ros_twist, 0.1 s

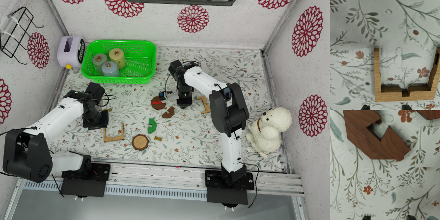R 330 -102 64, -1 -1 -100, 100 7 -1, 34. L 188 258 75, 4 -5 -100, 20 -98 5, 32. Camera -164 -44 912, 48 3 -88, 6 -100 0

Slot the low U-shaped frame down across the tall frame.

right_twist: {linear: {x: 0.071, y: -0.084, z: 0.003}, angular: {x: -0.01, y: 0.01, z: 0.22}}
right_gripper: {position: 0.033}
left_twist: {linear: {x: 0.000, y: 0.000, z: 0.000}, angular: {x: 0.00, y: 0.00, z: 0.00}}
left_gripper: {position: 0.033}
